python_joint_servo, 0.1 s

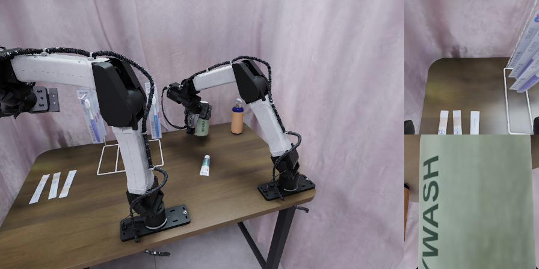R joints 36 123 101 -56 47 -106, 437 -63 118, 55 -51 -66, 68 73 0, 70. L joints 63 91 96 -60 47 48, 279 507 300, 83 1 -56, 0 -100 -2, 94. Camera -458 237 559, 82 -27 -50, -32 -95 0
right.servo_j([0.637, 2.139, 1.765, -0.984, 0.825, -1.851])
right.gripper.move(0.070)
left.servo_j([1.106, 1.594, 1.667, -1.040, 0.826, 0.846])
left.gripper.move(0.094)

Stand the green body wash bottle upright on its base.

right.servo_j([0.652, 2.091, 1.709, -0.860, 0.979, -1.947])
right.gripper.move(0.029)
